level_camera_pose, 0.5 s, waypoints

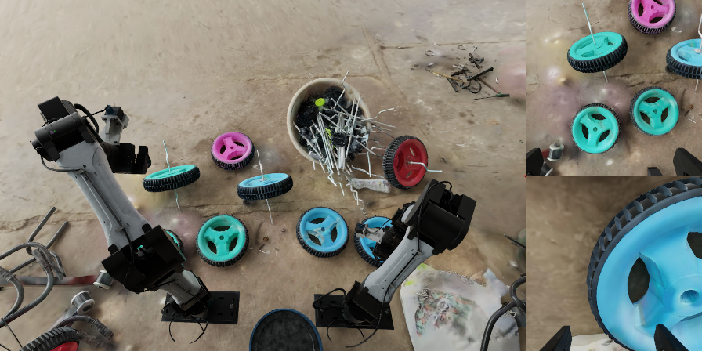R 408 985 315, -1 100 -2, 53 2 85, 61. L -338 574 409, 2 88 47, 100 0 -5, 95. Camera 1089, 0 84 54, 100 1 0
R602746329499600498553502585061 L415644352502588547600500495095

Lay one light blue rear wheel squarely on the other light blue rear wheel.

R602749327500600499553500585061 L416644352
